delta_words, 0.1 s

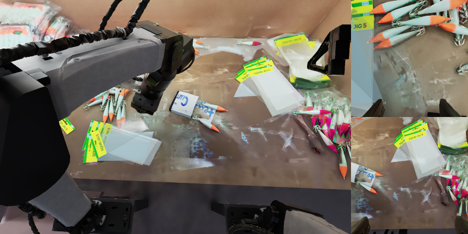R 281 238 205, 2 89 45, 100 -1 -4, 93. L -105 452 259, -39 91 12, 28 -1 96, 61. Camera 549, -2 91 42, 100 2 0

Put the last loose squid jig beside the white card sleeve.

R right 0 L left 31 down 3 away 11 tipaway 1 ccw 3 tipleft 1 open 1
